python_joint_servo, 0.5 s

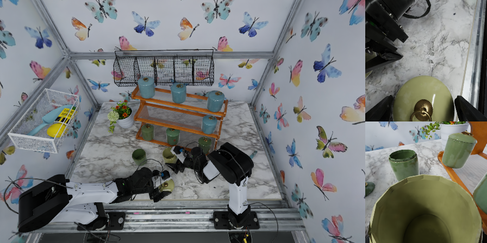R joints 35 112 28 63 -31 -9, 287 0 55, 38 88 -29, 91 -41 -3, 78. L joints -59 76 19 16 8 7, 147 19 47, 27 -71 -65, -94 -35 -1, 79. Camera -122 -59 872, 63 -1 -78, -1 -100 0
right.servo_j([0.606, 1.946, 0.495, 1.094, -0.534, -0.161])
right.gripper.move(0.078)
left.servo_j([-1.035, 1.324, 0.340, 0.271, 0.134, 0.126])
left.gripper.move(0.079)

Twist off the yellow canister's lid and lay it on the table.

right.servo_j([0.616, 2.075, 0.496, 1.288, -0.492, -0.136])
right.gripper.move(0.037)
left.servo_j([-1.035, 1.490, 0.279, 0.559, 0.175, 0.133])
left.gripper.move(0.038)
